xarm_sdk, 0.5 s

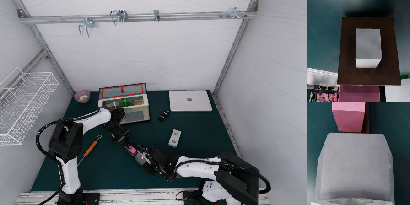R 172 -30 41, 39 50 -77, 79 -61 0, 58. L 246 70 80, -44 -52 -74, 77 -64 -1, 15. Camera -129 -75 856, 67 0 -74, -2 -100 -2
right.set_servo_cartesian([172.5, -30.4, 40.8, -179.9, -39.6, 52.1])
right.set_gripper_position(525)
left.set_servo_cartesian([245.7, 70.2, 80.4, -179.5, 42.5, 50.6])
left.set_gripper_position(137)

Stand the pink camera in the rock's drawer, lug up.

right.set_servo_cartesian([172.5, -30.3, 40.9, -179.8, -39.6, 51.9])
right.set_gripper_position(155)
left.set_servo_cartesian([242.5, 60.1, 88.8, -179.8, 46.1, 51.6])
left.set_gripper_position(0)
